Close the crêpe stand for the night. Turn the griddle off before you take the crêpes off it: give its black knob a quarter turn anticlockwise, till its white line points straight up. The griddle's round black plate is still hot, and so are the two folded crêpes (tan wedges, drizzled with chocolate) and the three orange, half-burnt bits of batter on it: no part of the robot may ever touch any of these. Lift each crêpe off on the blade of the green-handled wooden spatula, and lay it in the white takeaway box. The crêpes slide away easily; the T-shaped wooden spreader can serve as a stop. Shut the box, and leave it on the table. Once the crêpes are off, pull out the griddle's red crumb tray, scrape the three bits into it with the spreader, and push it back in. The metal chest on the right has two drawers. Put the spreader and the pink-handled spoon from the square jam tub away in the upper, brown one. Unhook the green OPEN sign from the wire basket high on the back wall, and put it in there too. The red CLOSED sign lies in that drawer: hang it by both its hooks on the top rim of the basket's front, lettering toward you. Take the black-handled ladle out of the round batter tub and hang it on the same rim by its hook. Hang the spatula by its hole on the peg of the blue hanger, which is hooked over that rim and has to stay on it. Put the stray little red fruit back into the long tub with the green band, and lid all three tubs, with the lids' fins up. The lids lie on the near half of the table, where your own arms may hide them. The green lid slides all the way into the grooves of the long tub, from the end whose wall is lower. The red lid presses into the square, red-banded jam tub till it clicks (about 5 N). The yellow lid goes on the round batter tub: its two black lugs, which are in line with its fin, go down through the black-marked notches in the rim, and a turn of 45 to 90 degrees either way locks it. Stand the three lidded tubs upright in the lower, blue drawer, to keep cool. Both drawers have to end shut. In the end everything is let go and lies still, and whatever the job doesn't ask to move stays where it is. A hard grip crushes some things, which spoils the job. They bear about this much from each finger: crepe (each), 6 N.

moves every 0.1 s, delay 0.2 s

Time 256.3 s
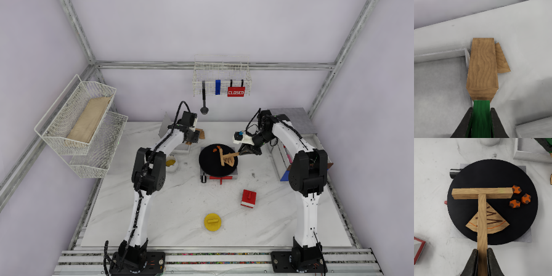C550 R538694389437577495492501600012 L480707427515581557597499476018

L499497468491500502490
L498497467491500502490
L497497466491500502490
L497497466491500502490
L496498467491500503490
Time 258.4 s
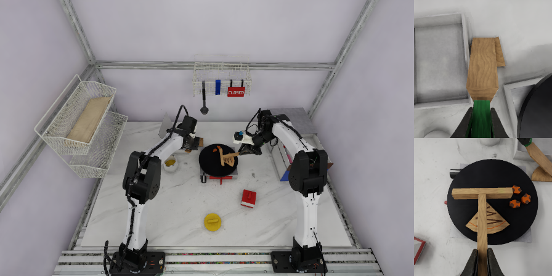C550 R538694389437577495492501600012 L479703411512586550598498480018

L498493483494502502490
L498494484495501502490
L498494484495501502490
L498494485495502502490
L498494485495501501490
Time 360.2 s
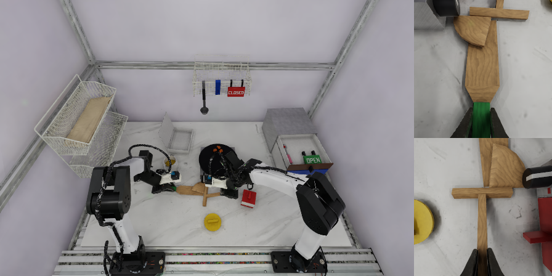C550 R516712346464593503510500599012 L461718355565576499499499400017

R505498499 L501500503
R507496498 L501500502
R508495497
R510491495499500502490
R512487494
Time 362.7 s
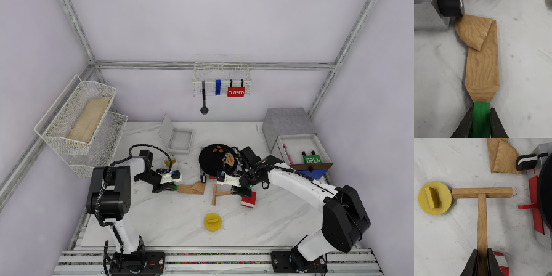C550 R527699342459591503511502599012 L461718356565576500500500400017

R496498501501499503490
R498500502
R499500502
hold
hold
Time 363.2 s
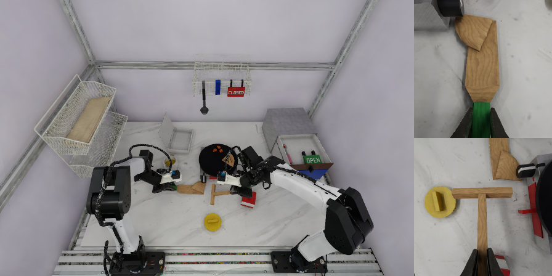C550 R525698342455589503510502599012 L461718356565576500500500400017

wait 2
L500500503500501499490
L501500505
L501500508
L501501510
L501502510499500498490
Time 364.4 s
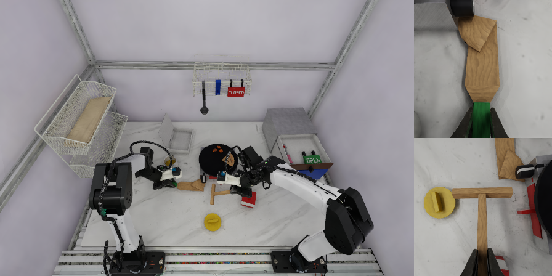C550 R525698342455589503510502600012 L461718361565576500500500400017

L500501502501500498490
L499501499
L496501493
L494501489502499498490
L492501486502498498490
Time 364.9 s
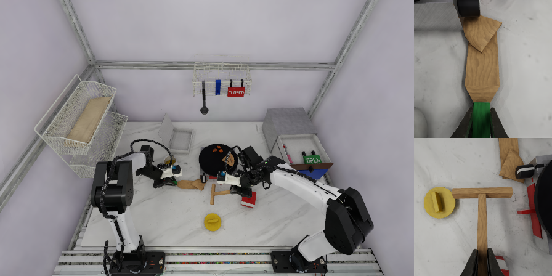C550 R525698342455589503510502600012 L461719362565576500500500400017

L489499487504497499490
L489499489504496500490
L489498489504496500490
L489498489504495499490
L488498489503493499490
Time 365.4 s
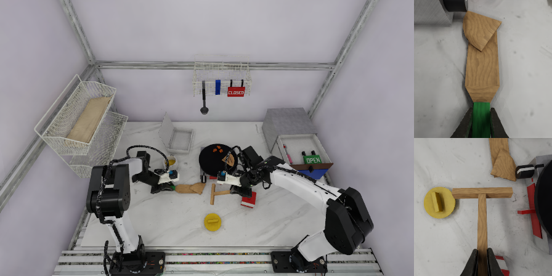C550 R525698342455589503510502600012 L459719355567574502504500400017

L489497489503492498490
L490496489503492497490
L492495489503490496490
L494494491503490496490
L496493494503492496490
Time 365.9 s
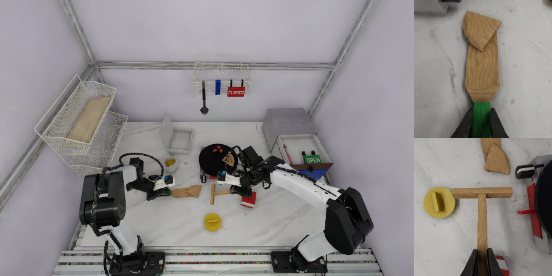C550 R525698342455589503510502600012 L455719349567574509512501401017

L497493497503493496490
L497495497502494497490
L498496494502495497490
L498496494502495497490
L497495494502495497490
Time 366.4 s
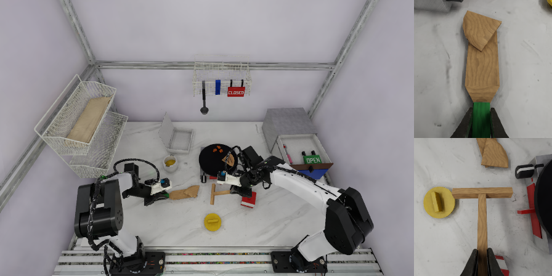C550 R525698342455589503510501599012 L453718345568572515520501402017

L498496497502496498490
L499496500502497498490
L500497501501498498490
L500498501
L500498501
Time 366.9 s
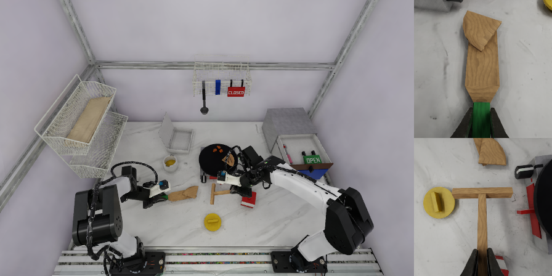C550 R525698342455589503510501599012 L453717344568572517522502403017

L500498501
hold
hold
hold
hold
hold
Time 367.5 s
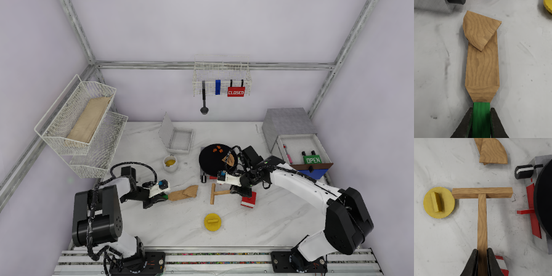C550 R525698342455589503510501599012 L453717344569570519524502403017

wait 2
L497492498496494499490
L494484497492488498490
L491475506494482499490
L490471515496478499490
L491472523497477500490
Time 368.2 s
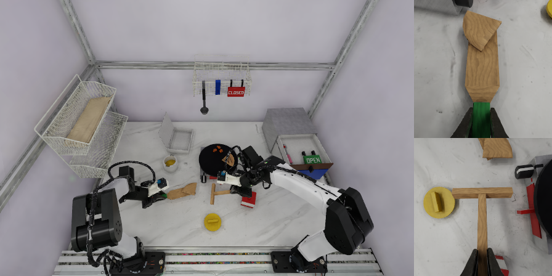C550 R525698342455589503510501599012 L451713344567570524533500406017

L491475528498476501490
L491478531499476502490
L491479534500476503490
L491479535501477504490
L490479537502477504490
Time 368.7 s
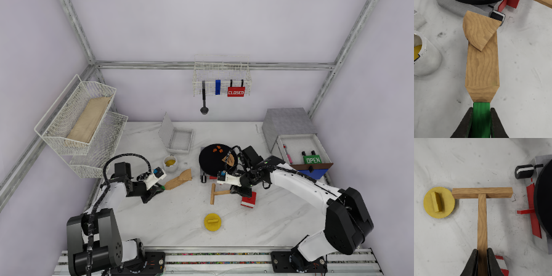C550 R525698342455589503510501599012 L450704350561569538557496418017

L490479538503477505490
L490478538505477505490
L491478539505478505490
L491478539506478505490
L491477541507478505490
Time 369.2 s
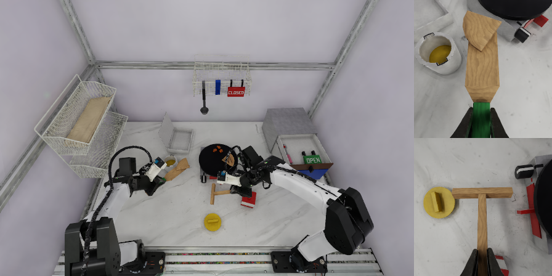C550 R525698342455589503510501599012 L451699359549572549575493434017

L491477541508477505490
L492479541508477504490
L492480542508477504490
L493481543508478504490
L494481544508478504490
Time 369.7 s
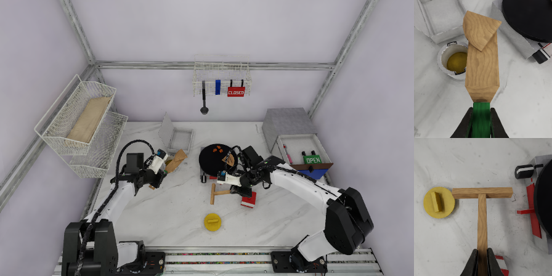C550 R525698342455589503510501599012 L452697366537573558587494451018

L496481545509478503490
L497483545509477503490
L498484546509477503490
L499485547509477503490
L501485550510479503490
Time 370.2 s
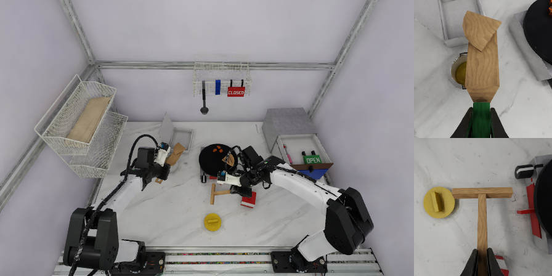C550 R525698342455589503510501599012 L455697374526574562594494467018

L503486552510481503490
L505488554510484503490
L505489556511487503490
L501487545511490503490
L500488542511493503490
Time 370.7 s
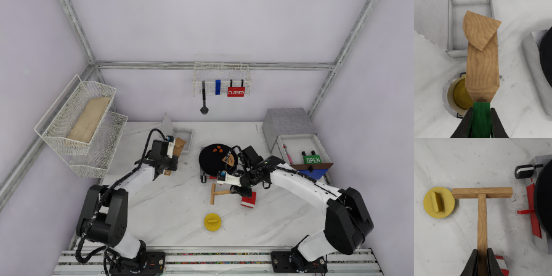C550 R525698342455589503510501599012 L459700387516575564598495482018

L499488540510495503490
L501488542510496503490
L499488536510496503490
L497488532510496503490
L495488530509496503490
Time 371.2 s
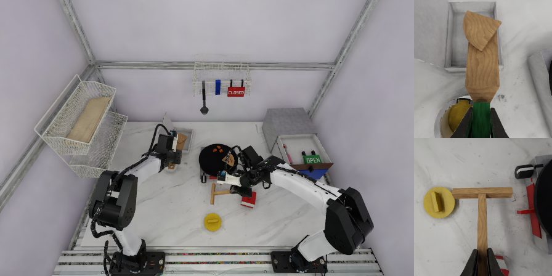C550 R525698342455589503510501599012 L461703396514575565599495484018

L494488531509496503490
L494489530509496503490
L493490528509496503490
L492490528509496503490
L493489529509496504490
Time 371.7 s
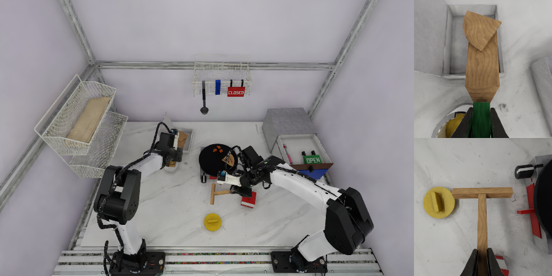C550 R525698342455589503510501599012 L461704399514575564599495484017

L493487527509496504490
L494485525509496504490
L494485521509496504490
L495486521509497503490
L495487520509497503490
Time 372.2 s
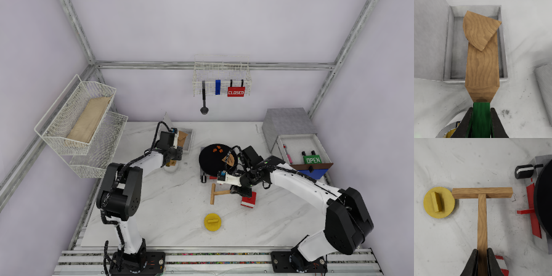C550 R525698342455589503510501599012 L460705401514575565599495485017

L495487520508497503490
L494488517508497503490
L495490513506497503490
L496494507504498503490
L498498503
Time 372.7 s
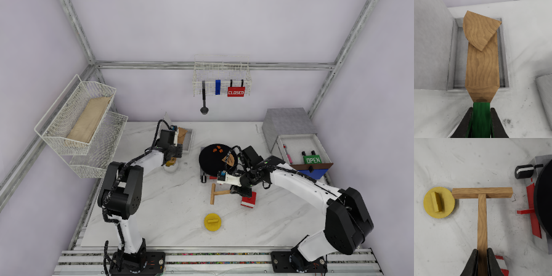C550 R525698342455589503510501599012 L460702406511571569599497487017

hold
L501501499
L502502498
L502502498
L501502498
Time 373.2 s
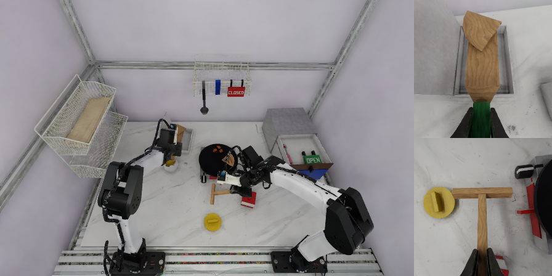C550 R525698342455589503510501599012 L459701407509570571599500488017

L501502499
L501502499
L501501499
L500501499
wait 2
L500506492494500500490
L499511486489500500490
L499512485487500501490
L499510487488499500490
L499509488488499500490
L499508489488499500490
L500507490488499500490
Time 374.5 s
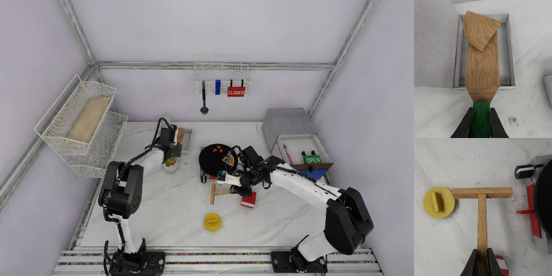C550 R525698342455589503510501599012 L458703404507576564599501488017

L500507490488499500490
L500508489488499499490
L499508488488499499490
L500508488488499499490
L500507489488499500490
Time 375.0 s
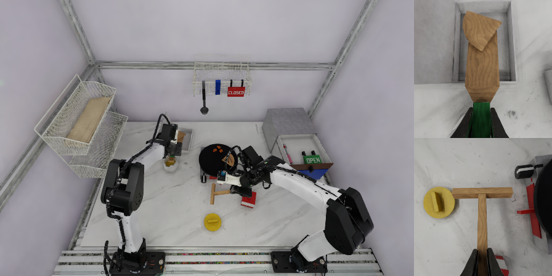C550 R525698342455589503510501599012 L458704403507582556599500488017

L500506492489498500490
L500506493489498500490
L500506494489498500490
L499506493488499500490
L499506493488499500490
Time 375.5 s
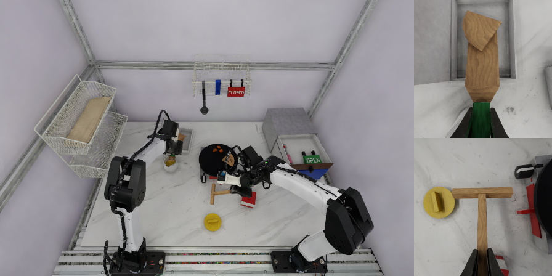C550 R525698342455589503510501599012 L459704404506587549599500488017

L499506493488499500490
L499506493489499500490
L498506493489498500490
L498505495489498500490
L498505497490498500490
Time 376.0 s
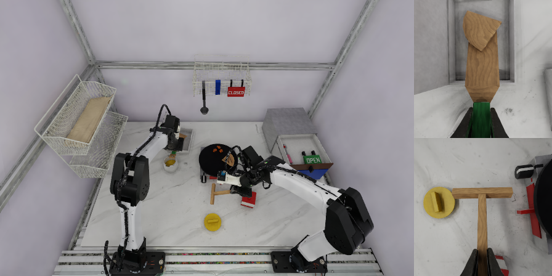C550 R525698342455589503510501599012 L459704406505590543599500488017

L498503500492498499490
L498502502494498499490
L497503496494498499490
L497504490493498500490
L495504478491498500490
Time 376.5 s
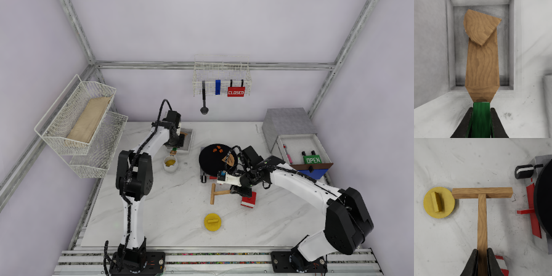C550 R525698342455589503510501599012 L460702411505591540599500488017

L495503472491498500490
L495501466490498500490
L494498459489498500490
L493486456490498500490
L493479452491498500490
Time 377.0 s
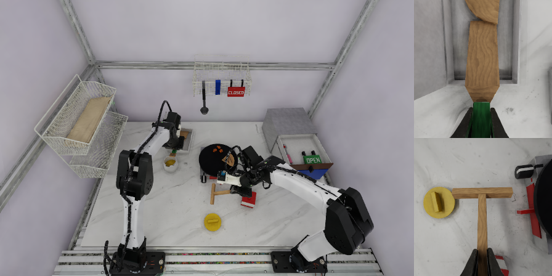C550 R525698342455589503510501599012 L459706405504594533599500488017

L494468457494498500490
L495459462496498499490
L497455472500498499490
L498455478502498498490
L499466484502498498490
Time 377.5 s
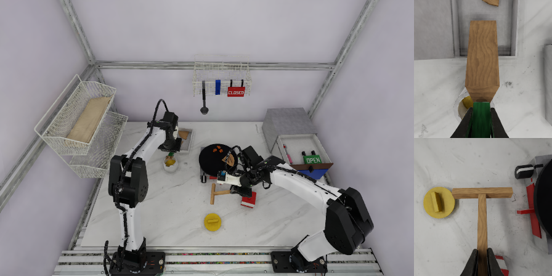C550 R525698342455589503510501599012 L457695396503595531599500489017

L500477486
L500487486
L500492487
L500491488
L500491488
